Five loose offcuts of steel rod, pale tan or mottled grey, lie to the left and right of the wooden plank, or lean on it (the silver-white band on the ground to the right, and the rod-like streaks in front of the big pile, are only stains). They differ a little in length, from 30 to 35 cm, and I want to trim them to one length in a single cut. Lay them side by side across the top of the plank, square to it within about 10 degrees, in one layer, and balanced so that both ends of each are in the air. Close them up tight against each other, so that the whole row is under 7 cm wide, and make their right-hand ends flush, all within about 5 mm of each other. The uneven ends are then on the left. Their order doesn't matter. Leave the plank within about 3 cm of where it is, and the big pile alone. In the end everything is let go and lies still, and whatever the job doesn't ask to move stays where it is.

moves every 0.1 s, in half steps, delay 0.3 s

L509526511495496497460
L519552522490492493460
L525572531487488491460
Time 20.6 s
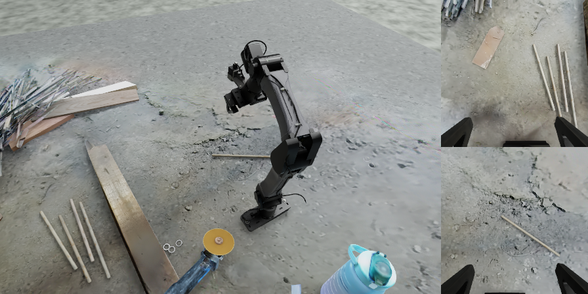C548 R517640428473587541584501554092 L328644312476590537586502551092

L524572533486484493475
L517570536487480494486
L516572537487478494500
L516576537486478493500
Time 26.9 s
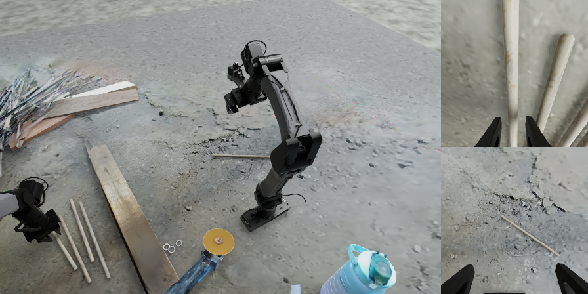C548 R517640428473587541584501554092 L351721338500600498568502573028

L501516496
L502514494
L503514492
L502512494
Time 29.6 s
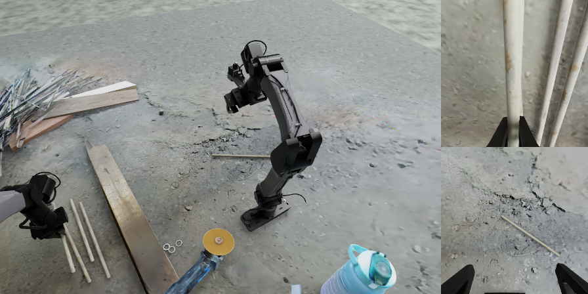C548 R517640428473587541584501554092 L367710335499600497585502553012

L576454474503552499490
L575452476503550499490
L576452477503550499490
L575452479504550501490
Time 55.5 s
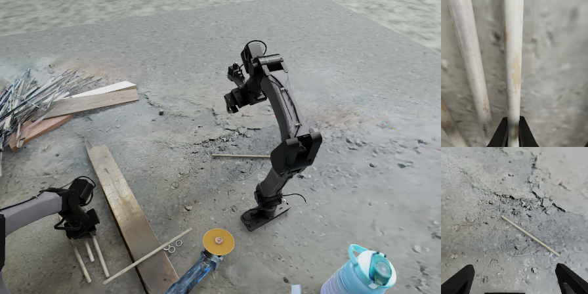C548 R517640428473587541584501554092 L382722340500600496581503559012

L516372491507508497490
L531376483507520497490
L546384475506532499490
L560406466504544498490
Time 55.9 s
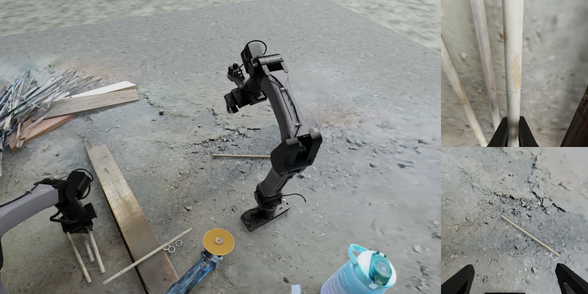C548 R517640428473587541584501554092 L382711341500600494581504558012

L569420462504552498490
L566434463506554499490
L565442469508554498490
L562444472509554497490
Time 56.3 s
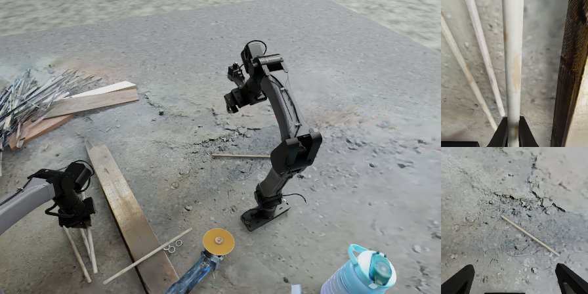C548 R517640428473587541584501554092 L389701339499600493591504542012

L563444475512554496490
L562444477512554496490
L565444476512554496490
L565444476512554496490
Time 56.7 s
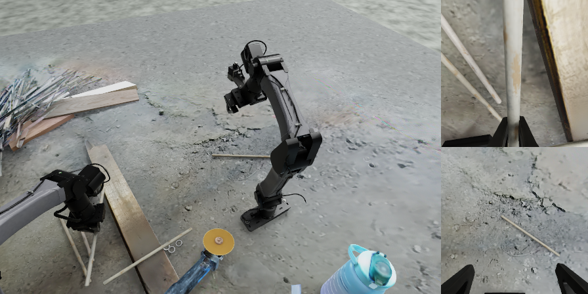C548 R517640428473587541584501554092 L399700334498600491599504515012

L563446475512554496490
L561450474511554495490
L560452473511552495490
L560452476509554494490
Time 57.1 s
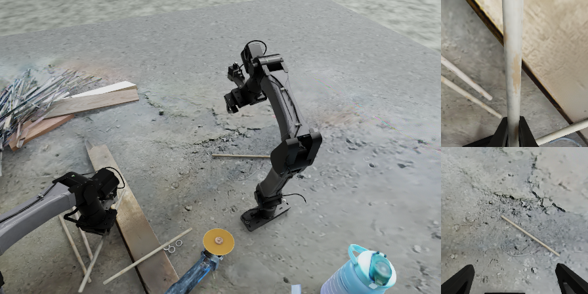C548 R517640428473587541584501554092 L408698331496600493599503487012

L561454474508554496490
L563456475508554496490
L562464472507554497490
L561474471504554498490
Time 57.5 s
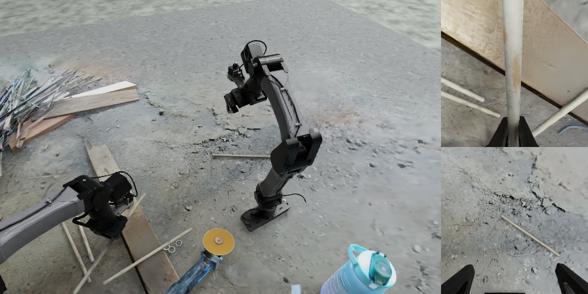C548 R517640428473587541584501554092 L417695327496600496592502461012

L561482471503554499490
L557498473503552499490
L552506477504546498490
L543510483505536496490
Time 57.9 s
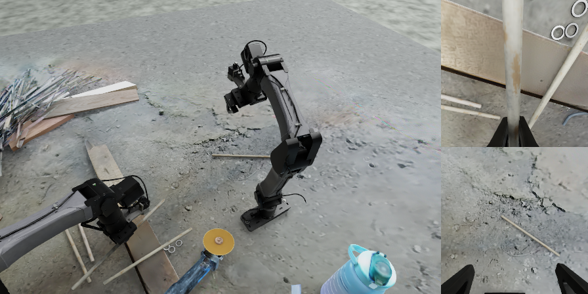C548 R517640428473587541584501554092 L427693324496600498578501437012

L533512494506524495490
L524516500508516496490
L518520498508510496490
L515520496505506496490
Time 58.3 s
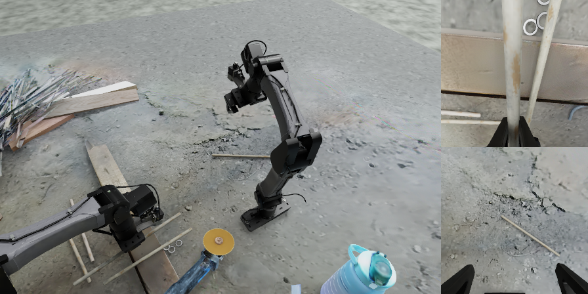C548 R517640428473587541584501554092 L432696321495600497563501423012

L516516494505506496490
L517512497506506495490
L518512495506504495490
L516512494505504496490
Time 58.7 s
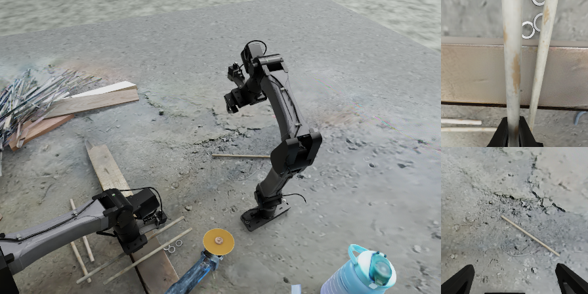C548 R517640428473587541584501554092 L433699321495600498561501421012

L516506494505504496490
L515502496505504496490
L513498495505502496490
L512496493505502496490
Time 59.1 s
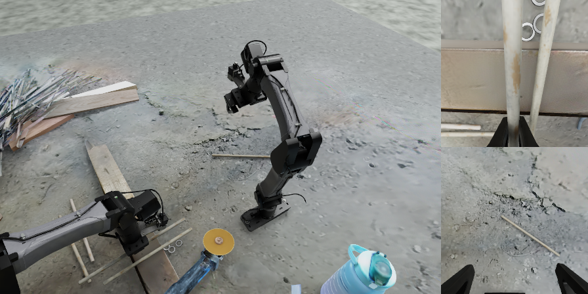C548 R517640428473587541584501554092 L433702321495600498560501420012

L512496493505502496490
L512496493505502496490
L511494495
L508490498
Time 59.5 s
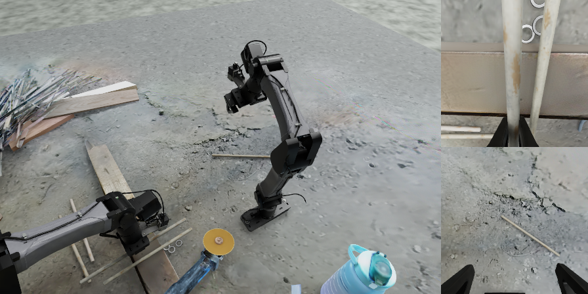C548 R517640428473587541584501554092 L434703321495600498560502420012

L503488502
L502488501
L500488500
L500488500
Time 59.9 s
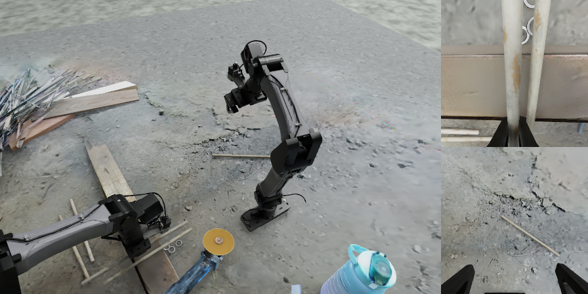C548 R517640428473587541584501554092 L435703320496600499558502419012

L500488500
L500492500
hold
hold
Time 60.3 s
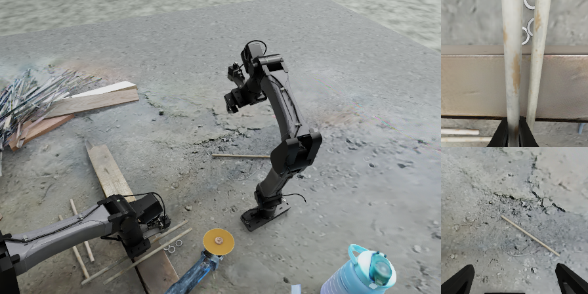C548 R517640428473587541584501554092 L435702320496600500559502419012

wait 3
L502512501
L503522499
L503524499
L504524501
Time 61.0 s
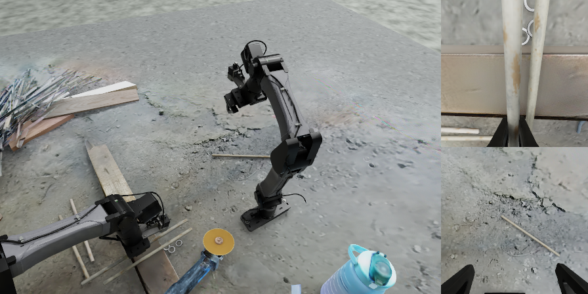C548 R517640428473587541584501554092 L435702320497600500559502419012

L505522503
L505524503
L503526502
L503528502
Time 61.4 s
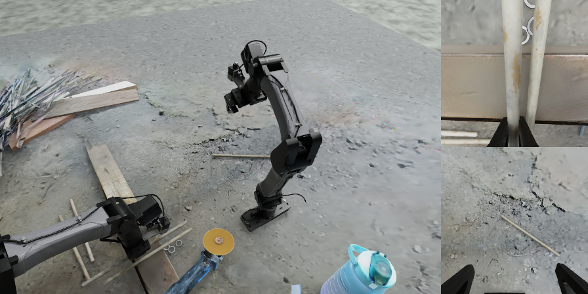C548 R517640428473587541584501554092 L435705320497600501559502419012

L503526502
L503524502
L503520502
L502518501
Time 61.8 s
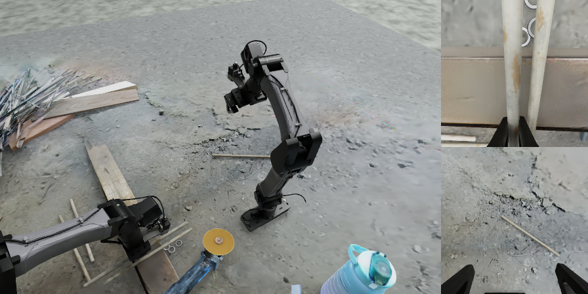C548 R517640428473587541584501554092 L435707320498600501559502419012

L502518501
L500518500
L500518500
L500516500
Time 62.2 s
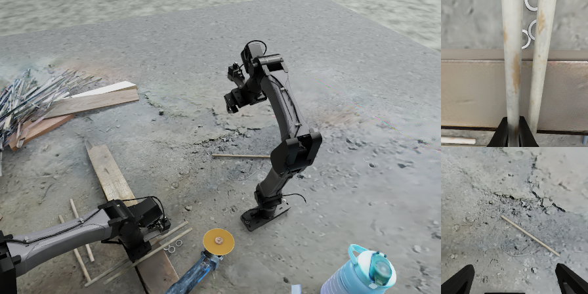C548 R517640428473587541584501554092 L435707320498600502559502419012

L499516497
L499514497
L500506500
hold
hold
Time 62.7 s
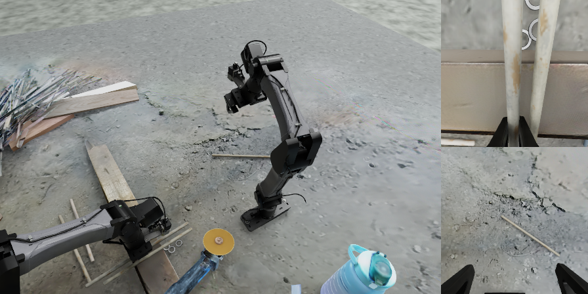C548 R517640428473587541584501554092 L435709320497600501559502419012

hold
L500500500500500500514
L500500500500500500507
hold
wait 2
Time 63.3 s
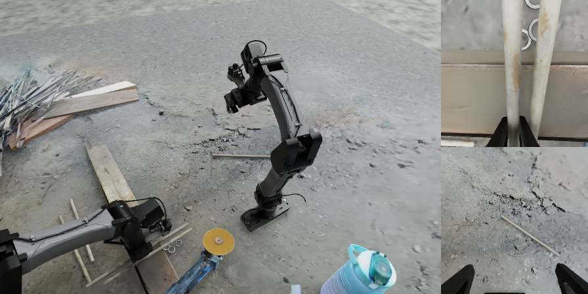C548 R517640428473587541584501554092 L435709320497600501559502419021

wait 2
L500486500
L500472500
L492448502500494500500
L482424502500488500500
L457432502499474502500
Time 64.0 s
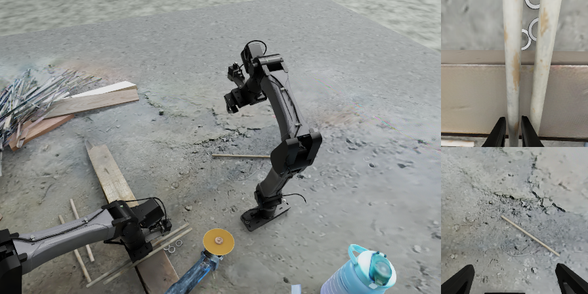C548 R517640428473587541584501554092 L435709320497600501559502419019

L437446500497462501500
L420462504498450499514
L414476502497446501514
L416486496497446501507
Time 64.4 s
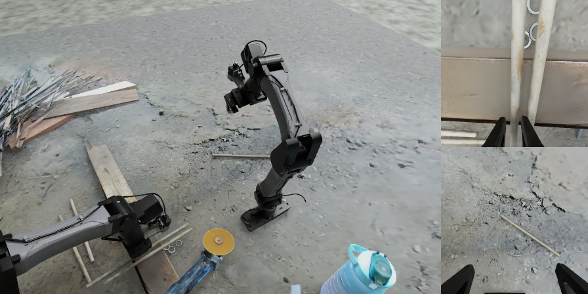C548 R517640428473587541584501554092 L434702322497600501565502424019

L422490498497446501500
L423488499498446499500
L426488503499446497500
L427488504501446496500
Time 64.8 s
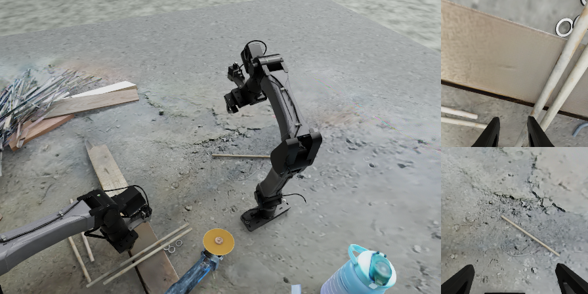C548 R517640428473587541584501554092 L421701323496600499583503444032

L429488505502446497500
L432490507503446495500
L435490507503446495500
L434492508503446495500
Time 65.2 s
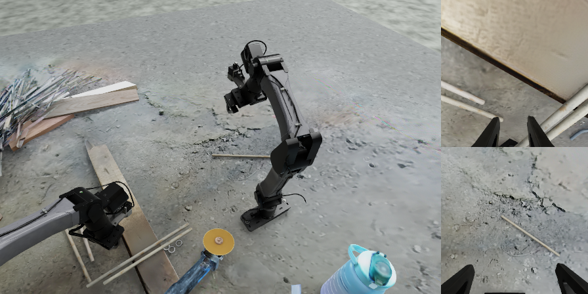C548 R517640428473587541584501554092 L409701324495600497595504468032

L435492507503448495500
L435492507506448495500
L435492507506448495500
L437490508506448495500
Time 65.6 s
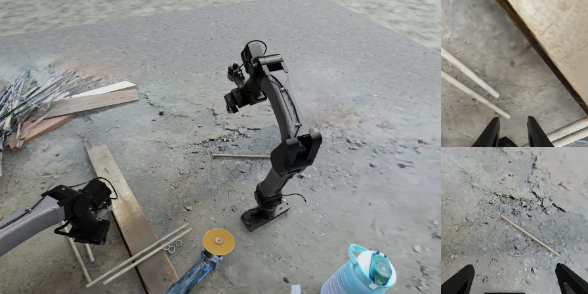C548 R517640428473587541584501554092 L398701326496600496600504495032

L436490509505448496500
L437492508503448495500
L435494507503446495500
L441494506505450496500
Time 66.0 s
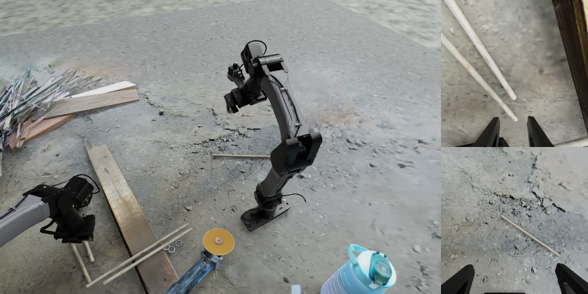C548 R517640428473587541584501554092 L387701328496600496598504522032

L450494502505456496500
L460494502503464495500
L476494500503474495500
L480494501503478495500
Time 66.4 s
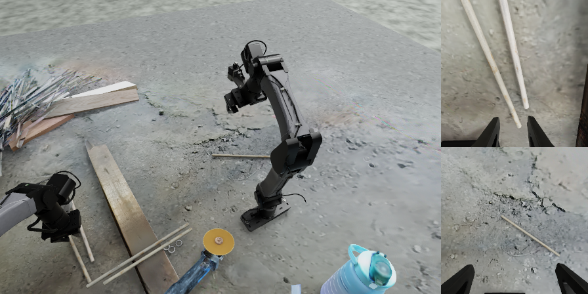C548 R517640428473587541584501554092 L377702330497600496589504546032

L483494500503482495500
L482494502503482495500
L482494502503482495500
L483496503503482495500
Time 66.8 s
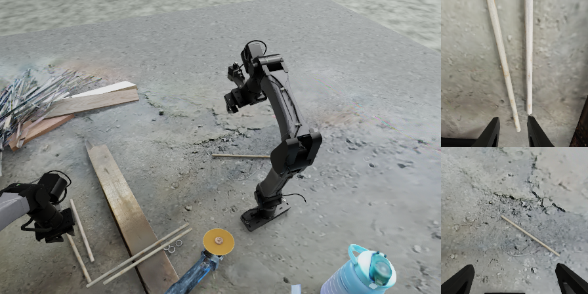C548 R517640428473587541584501554092 L373702330497600496583504556032

L482496505503482495500
L482496505503482495500
L489496505503488495500
L497496505503492495500
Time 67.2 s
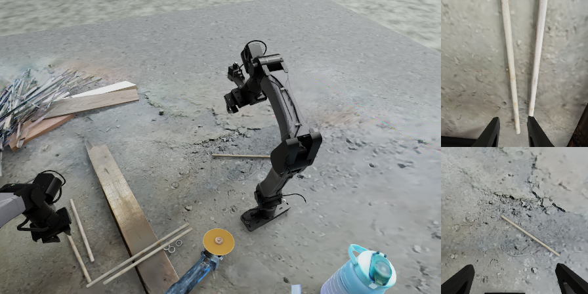C548 R517640428473587541584501554092 L370702330497600496579504562032

L499496504503494495500
L501496503503496495500
L501496503503496495500
L501496503503496495500
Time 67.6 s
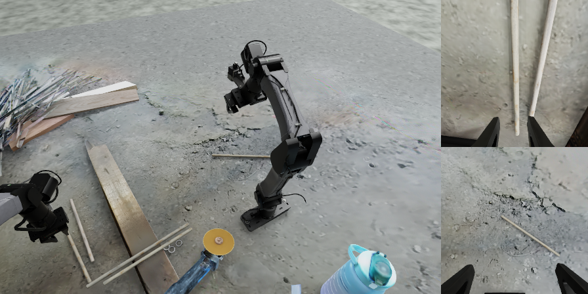C548 R517640428473587541584501554092 L369702330498600496576504565032

L501496503503496495500
L502496501
L502496501
L500496500
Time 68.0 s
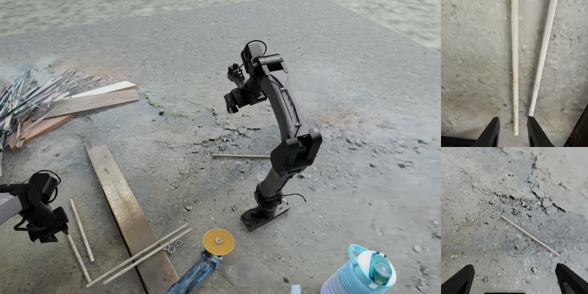C548 R517640428473587541584501554092 L369702331499600497575503566032

L500496500
L500496500
L500496500
L500496500
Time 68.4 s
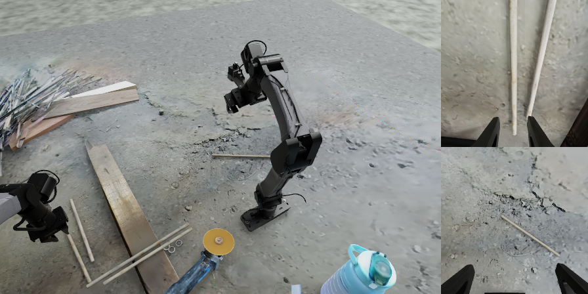C548 R517640428473587541584501554092 L369702331500600497575502566032

hold
hold
hold
hold
L499530497
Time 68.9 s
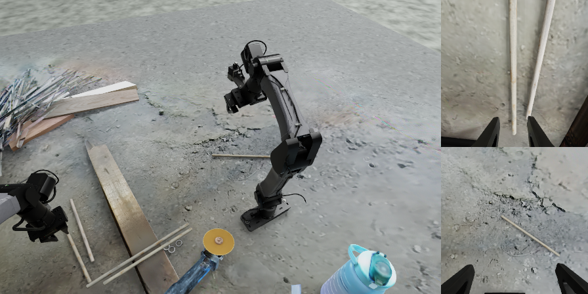C548 R517640428473587541584501554092 L369701331500600498575501566032

L499560497
L498572496
L498572503
L498568511
L497568508
L497560505
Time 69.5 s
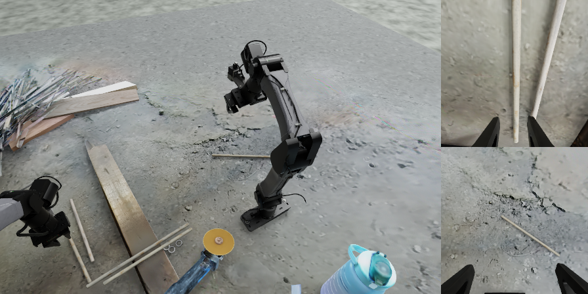C548 R517640428473587541584501554092 L369708329500600499575501566032

L498552503
L498546503
L498544499493500500500
L498542496493500500500
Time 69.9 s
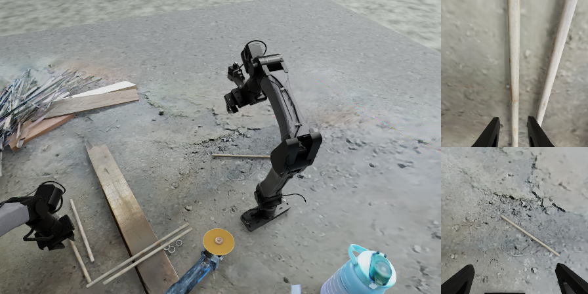C548 R517640428473587541584501554092 L369715331500600500575500566032

L499542494493500500500
L498540492493500500500
L500542490493500500500
L500536490493500500500
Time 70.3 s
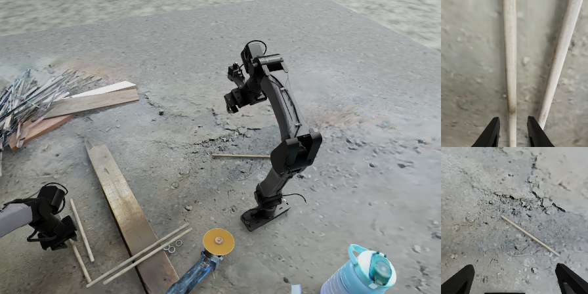C548 R517640428473587541584501554092 L369718331500600501575499566032

L500530490493500500500
L498526492493500500500
L500524490491500499500
L500520490491500499500
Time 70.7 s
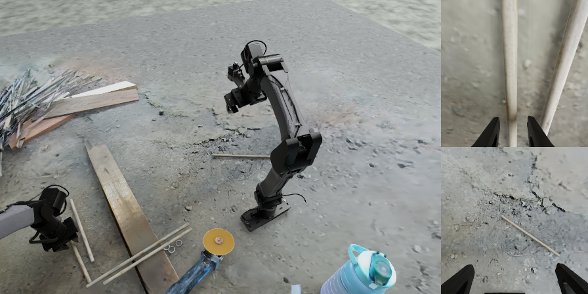C548 R517640428473587541584501554092 L369720331500600501575499566032

L500512493
L501504496
hold
hold
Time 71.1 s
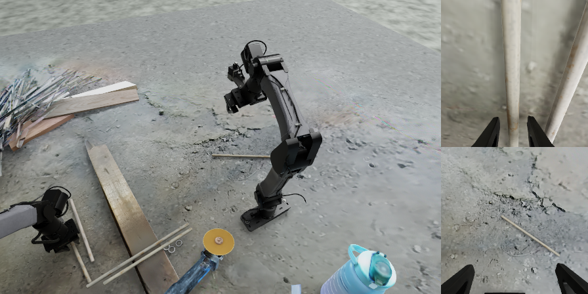C548 R517640428473587541584501554092 L368723331500600498575501566032

L501500498500500500468
L499500497500500500468
L498500499500500500489
L498500499500500500488
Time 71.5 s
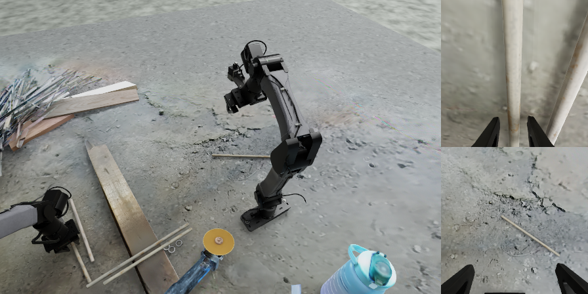C548 R517640428473587541584501554092 L369724330500600498575501566012

L499500497500500500488
R507528505495488497460 L499472497
R510556510488476492460 L498442499
R514580512483464489468 L499416497
R509584516483456489487 L500390500
